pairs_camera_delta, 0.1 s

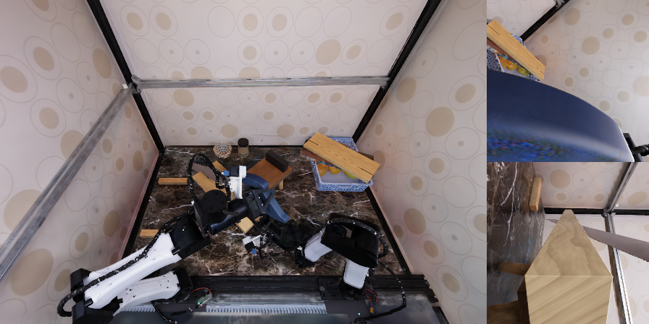R 28 214 804, -78 -48 41, -1 -64 -77, 19. L 72 89 581, 84 -36 39, 37 -14 -92, 28. Camera 891, -1 -65 -76

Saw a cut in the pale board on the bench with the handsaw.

R: position x=+1 y=+3 z=+2 rotation rx=-0.1 ry=+0.2 rz=-0.4 grip=-19 | L: position x=-4 y=+1 z=+10 rotation rx=+0.4 ry=+1.5 rz=+1.7 grip=-28
